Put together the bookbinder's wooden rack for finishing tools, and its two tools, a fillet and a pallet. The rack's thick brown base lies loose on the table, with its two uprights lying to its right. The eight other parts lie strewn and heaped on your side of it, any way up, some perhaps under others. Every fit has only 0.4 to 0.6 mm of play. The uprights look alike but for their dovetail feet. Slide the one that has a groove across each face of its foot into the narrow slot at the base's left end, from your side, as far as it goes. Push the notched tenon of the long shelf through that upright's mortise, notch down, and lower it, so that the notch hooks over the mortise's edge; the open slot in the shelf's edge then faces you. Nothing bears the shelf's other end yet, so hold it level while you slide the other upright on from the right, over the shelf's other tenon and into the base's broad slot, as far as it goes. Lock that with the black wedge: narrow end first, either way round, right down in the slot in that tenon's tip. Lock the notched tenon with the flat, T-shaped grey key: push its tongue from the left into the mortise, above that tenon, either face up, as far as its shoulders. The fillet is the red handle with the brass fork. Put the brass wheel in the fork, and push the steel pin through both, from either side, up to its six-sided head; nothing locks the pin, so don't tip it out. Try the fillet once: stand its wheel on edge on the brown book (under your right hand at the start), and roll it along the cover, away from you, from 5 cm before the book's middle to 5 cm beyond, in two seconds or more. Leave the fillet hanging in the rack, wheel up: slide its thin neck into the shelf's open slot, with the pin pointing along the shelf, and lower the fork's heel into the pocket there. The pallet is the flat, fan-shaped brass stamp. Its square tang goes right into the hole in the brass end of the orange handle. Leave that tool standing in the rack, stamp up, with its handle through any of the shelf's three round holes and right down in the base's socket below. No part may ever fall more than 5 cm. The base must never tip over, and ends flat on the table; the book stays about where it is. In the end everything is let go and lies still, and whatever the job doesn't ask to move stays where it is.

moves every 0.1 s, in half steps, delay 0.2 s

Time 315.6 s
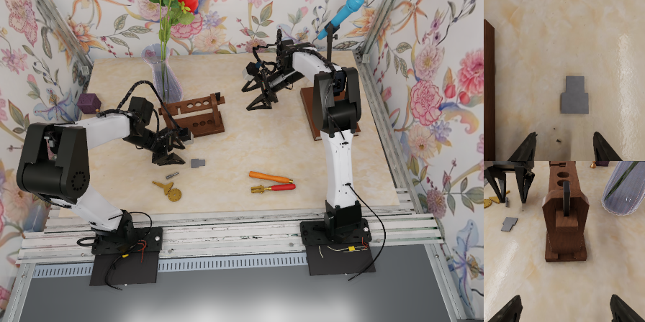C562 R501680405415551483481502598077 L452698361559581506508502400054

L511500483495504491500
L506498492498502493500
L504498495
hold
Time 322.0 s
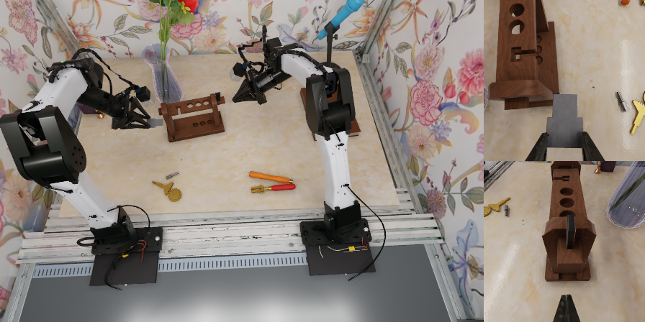C562 R492679403416551481479502598000 L426671378560579509513502401033

L458462522497496495490
L483484512495498493490
L501502508495498493490
L507512511495496493490
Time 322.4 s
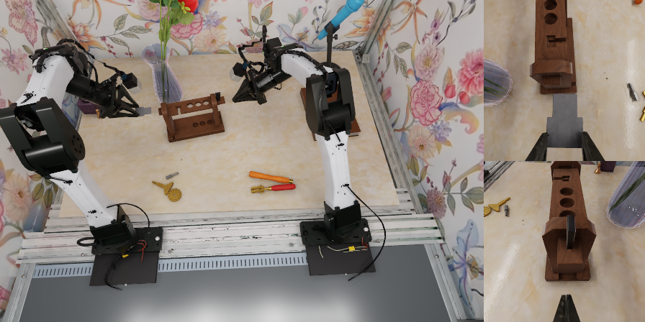C562 R492679403416551481479502598000 L420667384560579512517502401033

L507514514497496495490
L506514515498494493490
L508514512498496493490
L511514512498496493490
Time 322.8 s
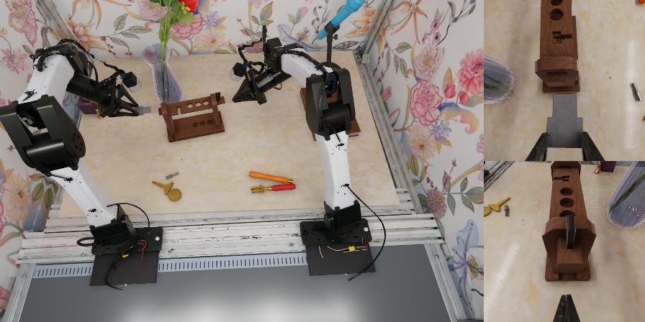C562 R492679403416551481479502598000 L419670385560579513519501402033

L513514513498496493490
L511512515498496493490
L509508511498496493490
L508504506498498493490
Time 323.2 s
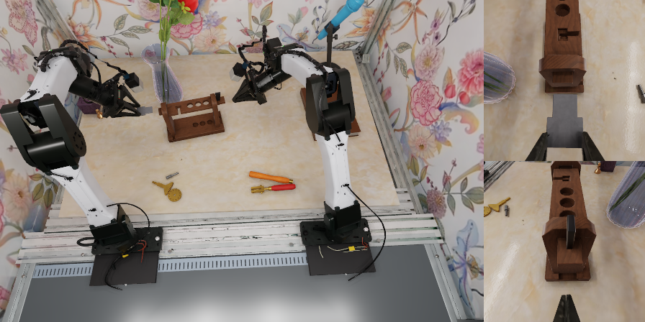C562 R492679403416551481479502598000 L420672387560579513520501402033

L507500501499498494490
L507498501498498493490
L508498499498500493490
L508496499499500494490
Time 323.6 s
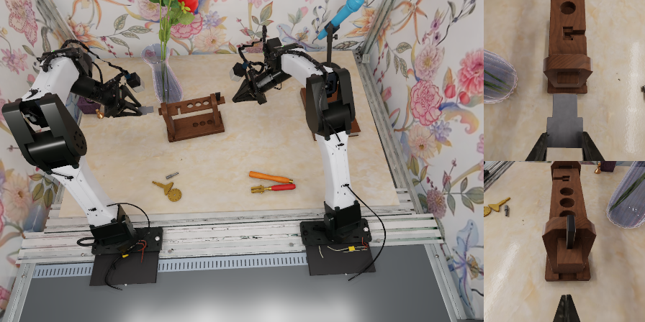C562 R492679403416551481479502598000 L420673388560579514521501402033

L507496498
L506496499
L504498498
hold
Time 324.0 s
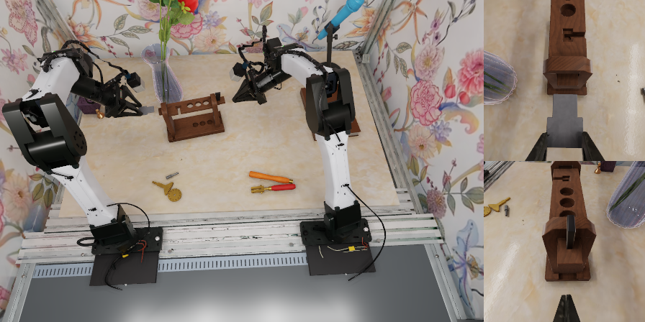C562 R492679403416551481479502598000 L421672388561578514521501402033

hold
hold
hold
R493500499500500500509 L507504498497500500509
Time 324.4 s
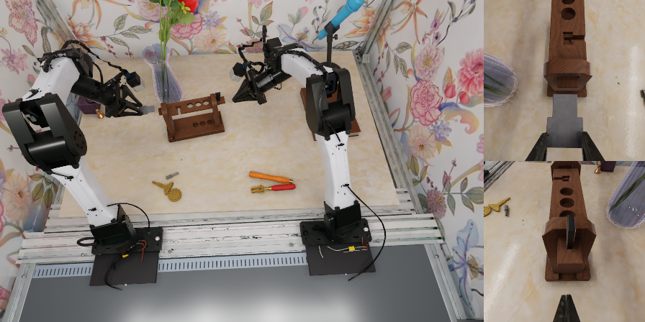C562 R492679403416551481479502598000 L421672388562578514521501402033

R484498500 L514508499
R484498500 L514508499
R483496502 L513510500
R477496502 L509508505
R476496501 L509506508
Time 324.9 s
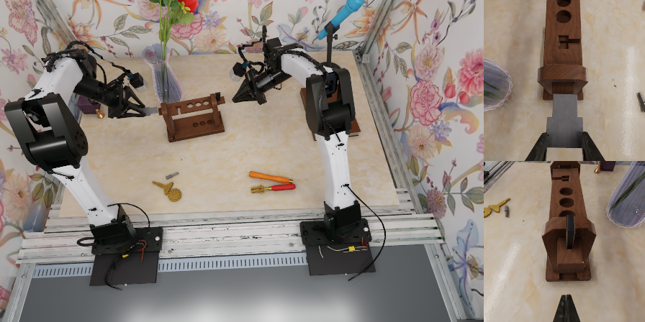C562 R491679402416551481480503598000 L424674387562578511521498402033

R475496502 L506502508
R476494504 L502498507
R476494506 L498496506
R482496506 L496496505
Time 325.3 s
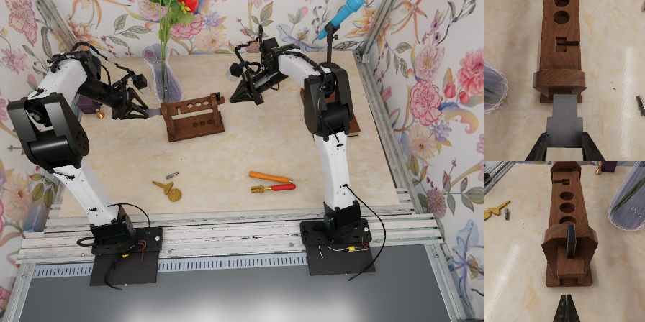C562 R489678402416551480479504598000 L425675387562578511521497402033

R486494507 L496496505
R489496509 L496496505
R491496508 L496494505
R491496508 L495494503
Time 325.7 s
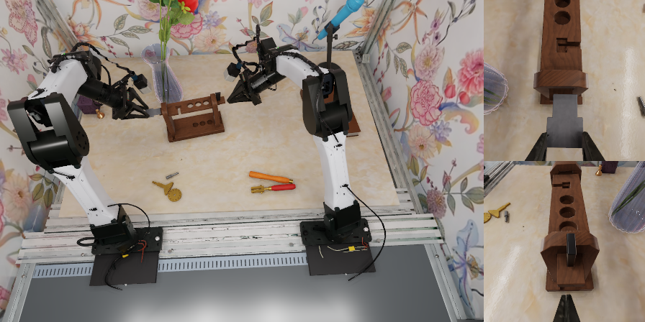C562 R488678402416551480480504598000 L425675387563577511521497402033

R491496508 L495494503
R492496506 L496494502
R495496506 L496494499
R499500504 L497496497
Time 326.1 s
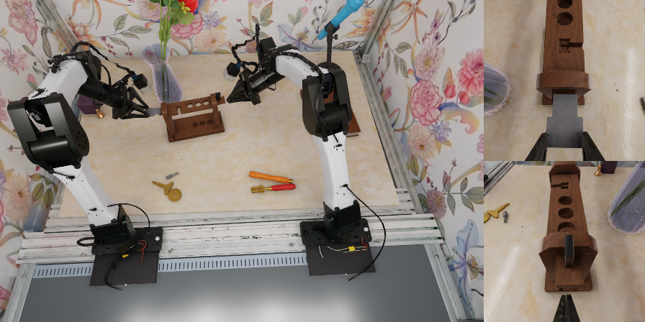C562 R487678402416551481480503598000 L425675388562577513521499402033

L497498497
hold
hold
hold
